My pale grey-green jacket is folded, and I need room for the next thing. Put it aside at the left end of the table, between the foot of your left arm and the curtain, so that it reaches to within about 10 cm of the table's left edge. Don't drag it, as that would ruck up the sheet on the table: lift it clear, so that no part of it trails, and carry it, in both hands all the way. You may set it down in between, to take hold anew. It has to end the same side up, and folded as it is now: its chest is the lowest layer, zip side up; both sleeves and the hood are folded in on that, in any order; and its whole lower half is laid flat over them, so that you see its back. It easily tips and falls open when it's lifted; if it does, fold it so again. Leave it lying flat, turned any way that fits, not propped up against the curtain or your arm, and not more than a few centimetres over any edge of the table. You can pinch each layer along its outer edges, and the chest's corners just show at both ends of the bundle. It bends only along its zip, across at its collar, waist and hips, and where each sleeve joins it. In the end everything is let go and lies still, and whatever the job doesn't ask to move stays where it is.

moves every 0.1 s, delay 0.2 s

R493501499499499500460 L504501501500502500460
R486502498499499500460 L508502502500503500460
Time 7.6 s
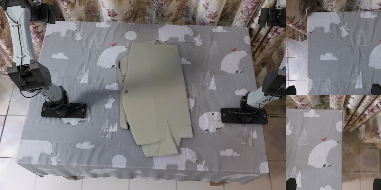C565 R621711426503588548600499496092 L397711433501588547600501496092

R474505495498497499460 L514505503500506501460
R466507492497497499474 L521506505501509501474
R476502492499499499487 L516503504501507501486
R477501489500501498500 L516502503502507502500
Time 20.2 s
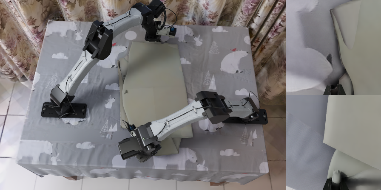C565 R499784313502600501581498558011 L516783458536593507479515403009

L497502501
L497502501
L497502501
L497502501
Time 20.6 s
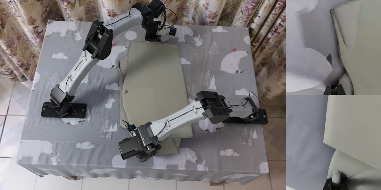C565 R499784313502600501581498558011 L516783458536593507479515403009

L496502501
L496502501
L497502501
L497502501
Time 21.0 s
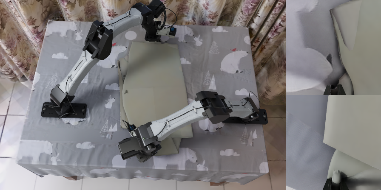C565 R499784313502600501581498558011 L516783458536593507479515403009

L497502501
L497502501
L497502501
L497502501
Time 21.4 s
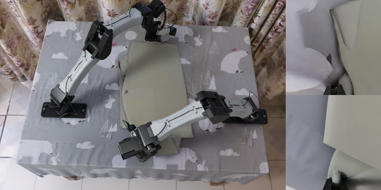C565 R500784313502600501581498558011 L516783458536593507479515403009

L496502501
L497502501
R500492501 L498494500500498501491
R500486502 L500485498501499500491
R499471502 L500470498503498498491
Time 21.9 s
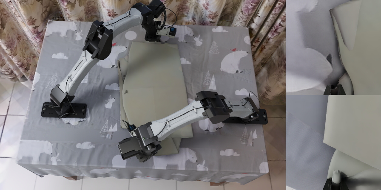C565 R500784313502600501581498558011 L516783458536593507479515403009

R496456502 L501454498504498496491
R490441503500502505490 L501437497506499494491
R485433503499503507490 L503421498508499491491
R483450503500504509490 L506427499508500490491
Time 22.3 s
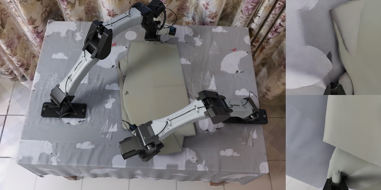C565 R504776312510600501579492561011 L515781458535593507480515403009

R480454503499505514490 L508420500510500488491
R483454504498504515490 L509413502511500485491
R484455504499504515490 L508420502510500486491
R484458504499504515490 L508428503509500487491
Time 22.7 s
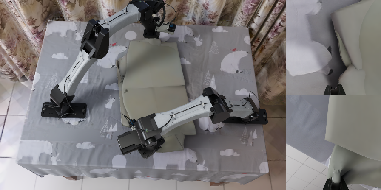C565 R504765312509600499579494561011 L514772457536593509480517404009

R483450502497504518490 L508424504510499485491
R484442501496503520490 L507415504512499484491
R484447501497503519490 L507418504511499484491
R484455501498503517490 L508422505511499484491
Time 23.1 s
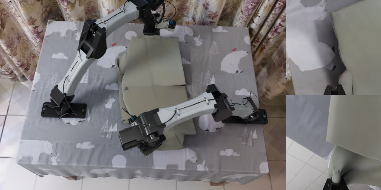C565 R503758313503600497580499560011 L514766456538592512480521404009

R484459500498502516490 L507425505510498484491
R485458500498502517490 L507426505510498484491
R486460500498502516490 L507429506510498485491
R486462501499502516490 L507431506509498485491
